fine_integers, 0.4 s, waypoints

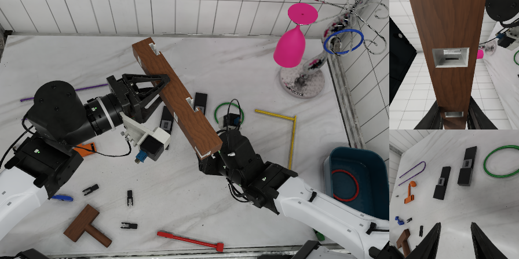R 284 -80 104, 57 38 -73, 5 -90 -43, 50. L 313 28 368, 50 -87 0, 0 0 -100, 32. Camera 0 11 849, 42 -7 -90, -3 -100 6
28370,-8048,10366,-25701,1194,-8274,4991,31291,2767,36784,-5097,19290,-19298,3212

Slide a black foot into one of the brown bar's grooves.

33033,-7108,8669,-27322,2046,-12087,4962,31493,2292,36363,-5116,19486,-19298,2008
